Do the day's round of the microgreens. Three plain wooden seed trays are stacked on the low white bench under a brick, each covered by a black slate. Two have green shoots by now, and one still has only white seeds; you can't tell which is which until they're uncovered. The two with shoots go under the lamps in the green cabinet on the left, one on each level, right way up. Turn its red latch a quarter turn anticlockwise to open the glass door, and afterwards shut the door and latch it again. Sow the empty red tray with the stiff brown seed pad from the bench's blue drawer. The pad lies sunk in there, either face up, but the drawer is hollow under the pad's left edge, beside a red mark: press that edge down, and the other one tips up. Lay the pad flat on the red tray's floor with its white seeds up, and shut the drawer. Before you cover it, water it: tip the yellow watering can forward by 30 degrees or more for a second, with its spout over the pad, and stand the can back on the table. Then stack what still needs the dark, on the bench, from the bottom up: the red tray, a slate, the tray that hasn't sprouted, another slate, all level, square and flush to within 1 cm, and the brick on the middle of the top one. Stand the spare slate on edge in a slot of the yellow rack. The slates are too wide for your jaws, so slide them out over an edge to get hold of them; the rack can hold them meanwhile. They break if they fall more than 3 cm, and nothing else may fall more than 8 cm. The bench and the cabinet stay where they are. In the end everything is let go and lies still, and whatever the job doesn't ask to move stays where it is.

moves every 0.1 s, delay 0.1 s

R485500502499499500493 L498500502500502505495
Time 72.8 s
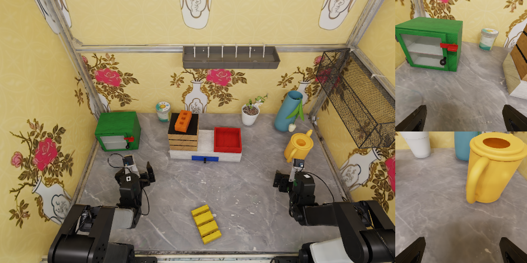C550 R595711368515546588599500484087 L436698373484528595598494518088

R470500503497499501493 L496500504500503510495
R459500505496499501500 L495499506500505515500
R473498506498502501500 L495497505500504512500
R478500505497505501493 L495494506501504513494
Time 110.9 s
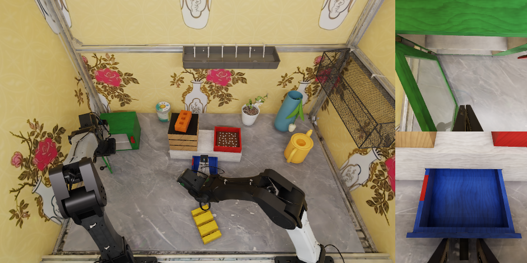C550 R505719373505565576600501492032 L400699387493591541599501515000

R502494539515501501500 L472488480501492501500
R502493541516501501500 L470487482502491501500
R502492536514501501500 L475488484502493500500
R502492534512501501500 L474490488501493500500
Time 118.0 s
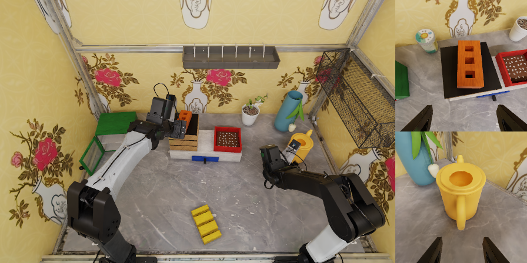C550 R599700381564543563569502428048 L479665397519567572597499476075

R498498505 L510505517506501500500
R492495502501497499500 L505504517506500500500
R491493499 L503505517505499501500
R491494498 L502505516504499501500
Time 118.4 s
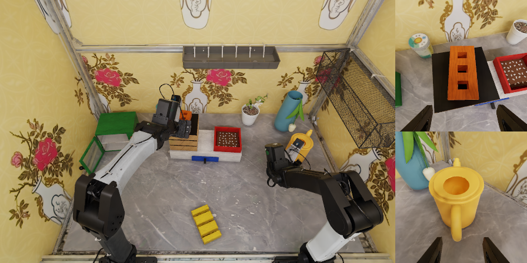C550 R601701382564543564570502428048 L481667400520566573597498475075

R492495498 L501504514504499501500
R492495497 L500502513504500501500
R493495497 L500499513505500501500
R495495497 L501499513505500501500
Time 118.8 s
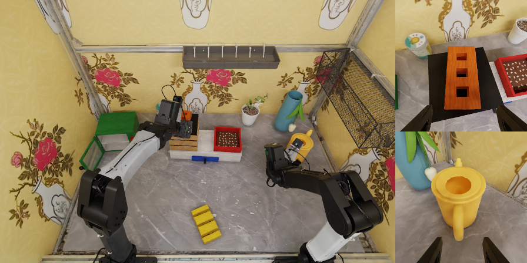C550 R599701382563543565571502430048 L482670402520566573597499475075

R498495498 L501499512505500501500
R501495498 L501497510504500501500
R501496498 L500495508504500501500
R501497499 L500494507504500500500
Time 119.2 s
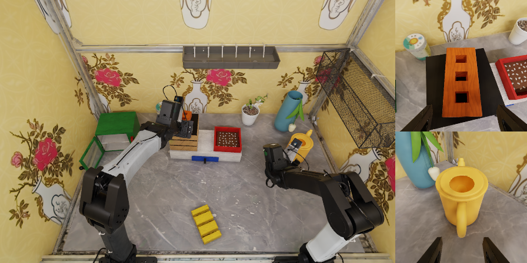C550 R598700382563543565571502430048 L482671403520566573597499475075

R501499499 L500493506504500500500
L499493506504499500500
L499494505504499500500
L499496504503499501500
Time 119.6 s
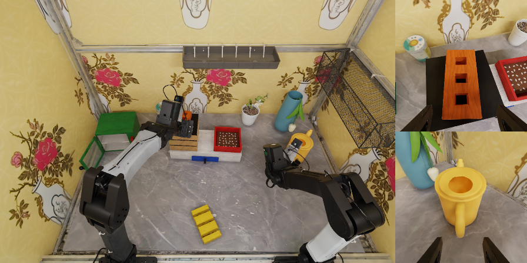C550 R599700381563542565571501430048 L482670404520564574597499475075

L498497503
L498499501
hold
hold
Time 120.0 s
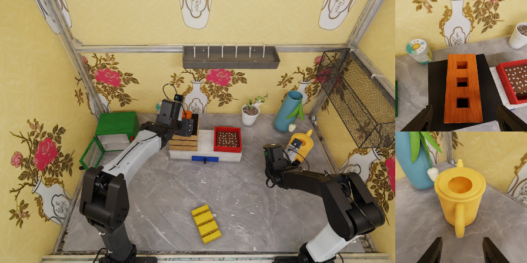C550 R599700381563542565571501430048 L482670405519563575597500475075

hold
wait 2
L501506505
L502511511
L503515516498500500500
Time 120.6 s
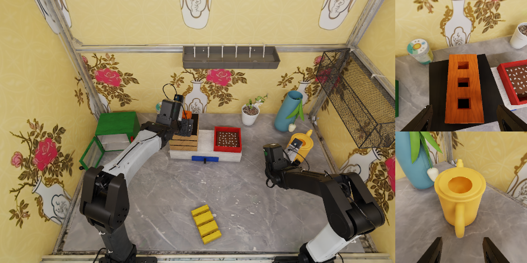C550 R599700381563542565571501430048 L482672407518564575597501476075

L503515518
R505505507 L503510519
R510510514 L502508518
R515515520 L501502514
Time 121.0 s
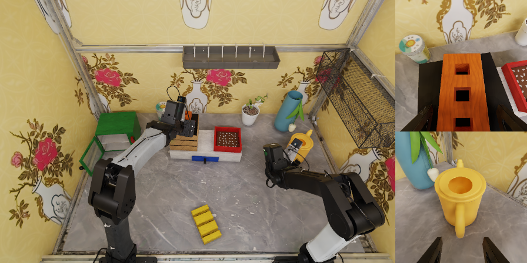C550 R599700382564542565571502429048 L484678411518565574597501476075

R517518524 L500498509
R509510521502498502500 L499496504501500499487
R501501518503497502500 L498496503500500499488
R497496514504496502500 L498496503500500499493
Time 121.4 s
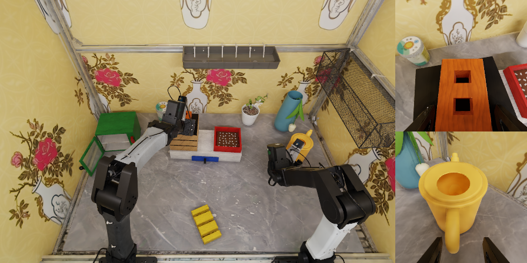C550 R604705385565542563569500428048 L484677413518564575597501476063

R497497511503497502500 L498498502
R498499509502497502500 L499502500
R498500508 L500503498
R498501506500498501486 L501503498499501500486
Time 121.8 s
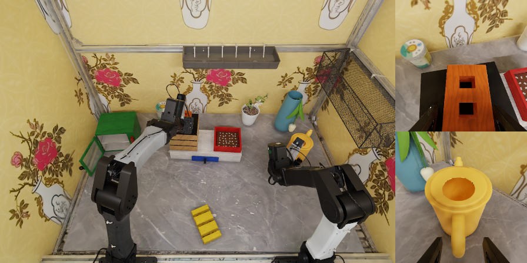C550 R604705387563542565571502430048 L483677414518564575597501477063

R499501504500499501486 L500502498499501500486
R501501502500500500492 L500502499499501500493
hold
hold
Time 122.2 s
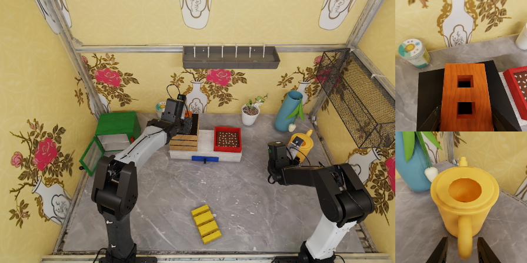C550 R603705388563542566572502430034 L484677413518564574597500475050

hold
R500499500500500500483 L500500500500500500486
R500500500500500500483 L500500500500499500486
R500499500500500500491 L499500500500499500489
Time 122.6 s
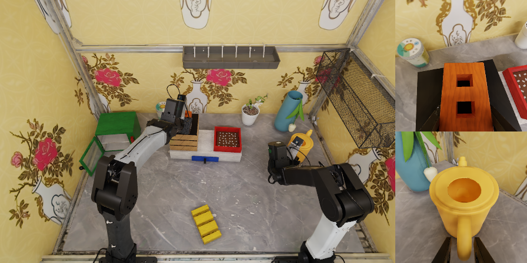C550 R603705388563542566572502430018 L484677413519565574597500475048

L499500500500499500489
L500500500500500500489
hold
R500500500500500500483 L500485499
R500500500500500500483 L500470499
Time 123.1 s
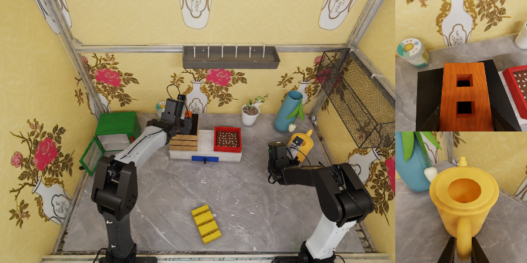C550 R603705388563542566572502430015 L484677413519566573597500475048

R500500500500500500487 L500458499
R499487495500500500487 L505447493503500499490
R497474490500499500487 L510439487506499498490
R489467484499497500490 L515450474507499498490
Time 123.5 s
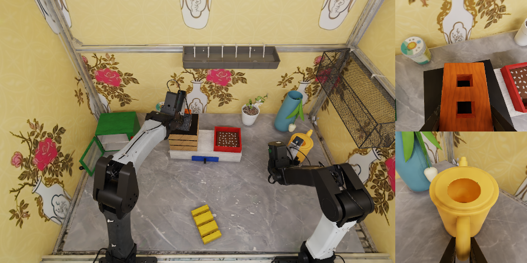C550 R603703386562543565572501431015 L484670411517570569597502475048

R483462481501495501490 L519458463507498497490
R479468481500493501490 L520461460508498496490
R474476478499492500490 L518462459510497495490
R472482474497490500490 L514464461511495495490
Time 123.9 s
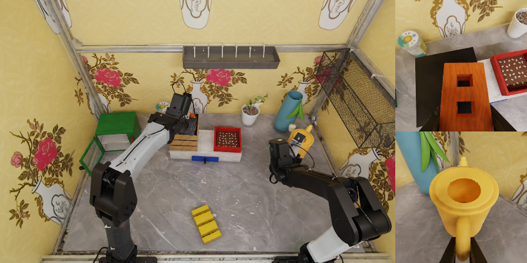C550 R596691383556542571577503437015 L490668397516572567596503474048

R469485472497489500490 L512468462511494495490
R469485470497489500490 L514469463511494494490
R470485470497489500490 L514472463511493494490
R471487470496490500490 L512473464511493494490
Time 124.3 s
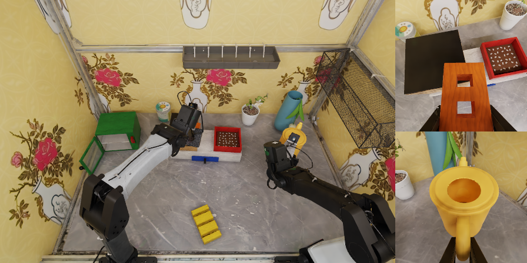C550 R586685377547543577585503447015 L494669385515572568597504475048

R471487469496490500490 L510478465511493494490
R471486470496490500490 L507482466511492494490
R472483472498490500490 L505485468511492494490
R471479475499491501490 L505489470511492493490
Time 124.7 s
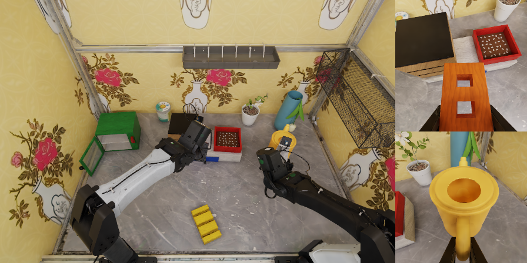C550 R575681369536547581591500460015 L498672371513572568597505476048

R469477478500491501490 L505492472511491492490
R471479481500491501490 L504492475512491492490
R470482485500492501490 L503496477512491491490
R470485488500492501490 L501499478512491491490
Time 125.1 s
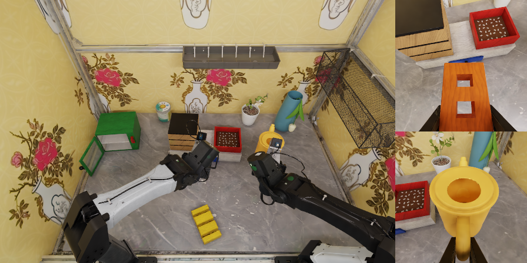C550 R561676363523548584596501474015 L500680359510572568597507478048

R468485491500492501490 L500500479512492491490
R464490496500491501490 L499501486511492491490
R461495500500490500490 L498501492512492491490
R461497503500490500490 L496500498512491491490
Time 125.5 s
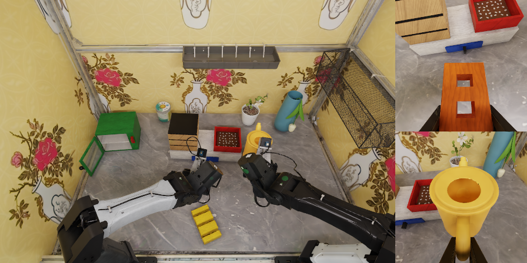C550 R551673362514549586599501483015 L499688352509572569598507480048

R458496505500489501490 L493500506511491491490
R454492508501488503490 L491498514511492491490
R453490509502488503490 L490497519511492491490
R466491506502491503490 L485499528511493492490
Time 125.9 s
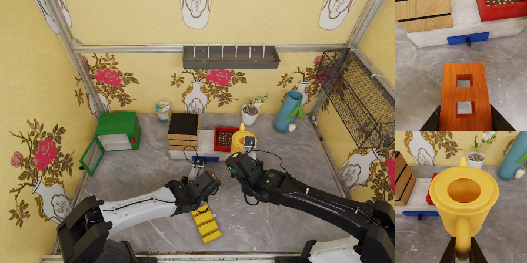C550 R538674365505552585600500494015 L496696351506571570599506485048

R480492503503495503490 L483500535510494493490
R491492501503498503490 L485501538510496494490
R494491500503499503490 L489504538509498494490
R495492500503499502490 L493506535508500495490
